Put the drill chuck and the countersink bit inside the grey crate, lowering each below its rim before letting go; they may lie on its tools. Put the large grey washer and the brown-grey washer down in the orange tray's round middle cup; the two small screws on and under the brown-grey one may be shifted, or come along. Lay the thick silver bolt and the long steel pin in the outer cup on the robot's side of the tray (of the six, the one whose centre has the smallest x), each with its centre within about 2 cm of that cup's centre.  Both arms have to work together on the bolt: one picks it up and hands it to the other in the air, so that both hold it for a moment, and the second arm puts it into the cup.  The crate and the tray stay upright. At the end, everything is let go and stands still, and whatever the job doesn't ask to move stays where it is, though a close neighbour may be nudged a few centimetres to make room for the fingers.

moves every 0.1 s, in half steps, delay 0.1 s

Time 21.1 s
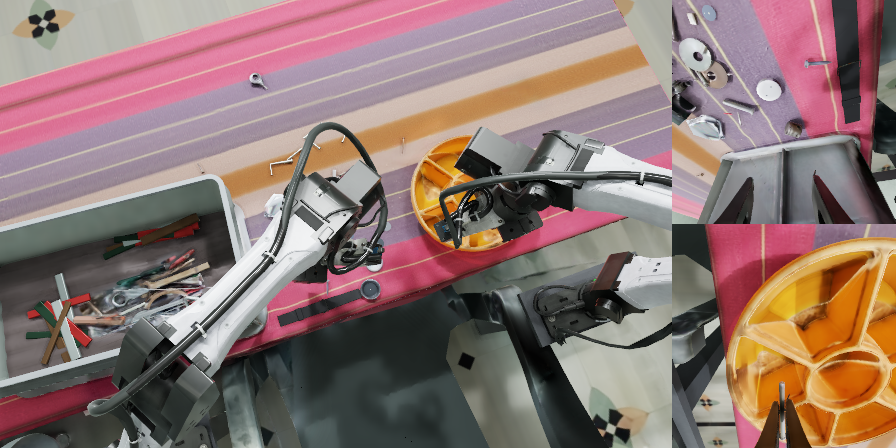C576 R563709309498600505460495592003 L483707291474597498496497400040

R507498503 L457572488478502521500
R504500502 L470546489485504515500
L476534490489504510500
L479530489489502510500
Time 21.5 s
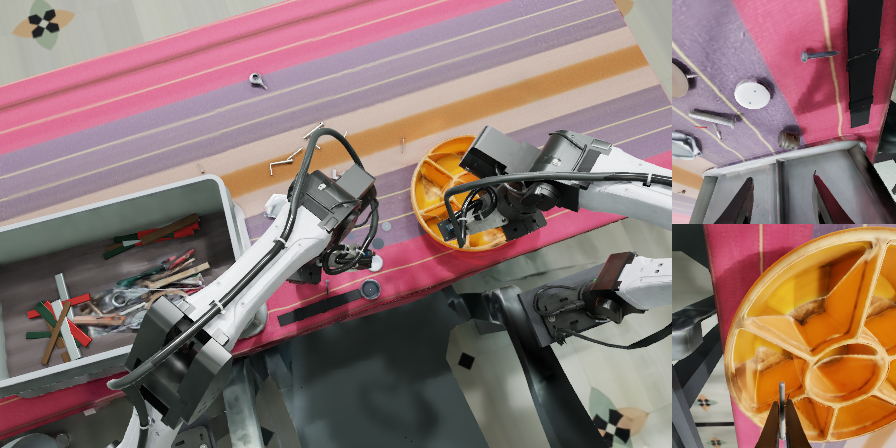C576 R564709309497600506460493592003 L479714290469595492496490401040

L481528489490502509500
L482528492492502509500
L482528492492502509500
L483524493492502508500
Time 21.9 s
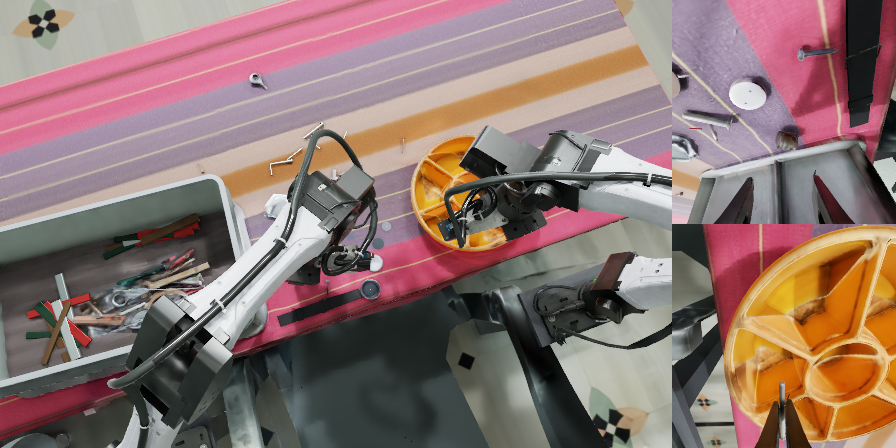C576 R564709309497600506460493592003 L478715290467594490496488401040

L489516495496502505500
L494506499
hold
hold
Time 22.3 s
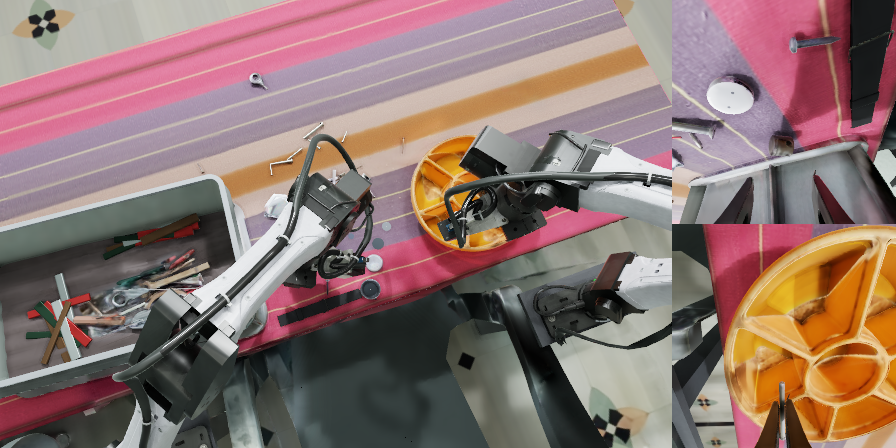C576 R564709309497600506460493592003 L476718289464593488495485401040

hold
R497512492497502507497 L500508500499506502500
R494522484494504513497 L496516498500514504500
R494530484493504512497 L494524499499520506500
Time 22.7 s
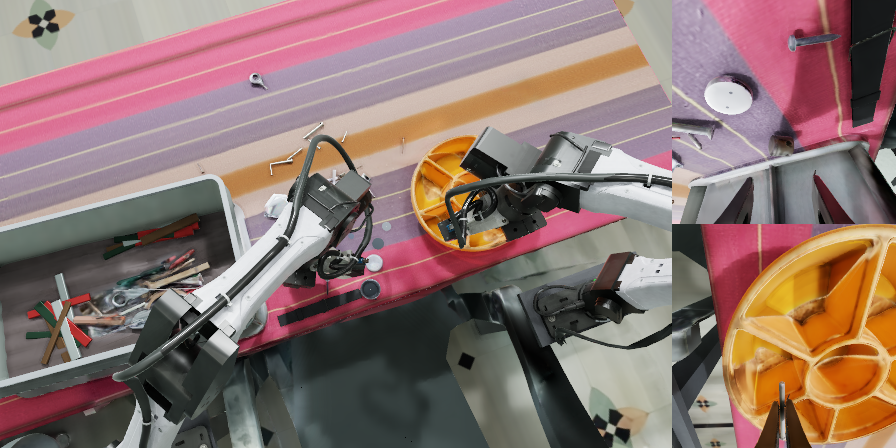C576 R565710309496600507461492592003 L476718289464592488494485401040

R492532483492504509497 L493528497499522508500
R494536489493504506497 L494526498499518506500
R495536491494504504497 L495526496500514504500
R497540492496502500497 L498522495499510502500
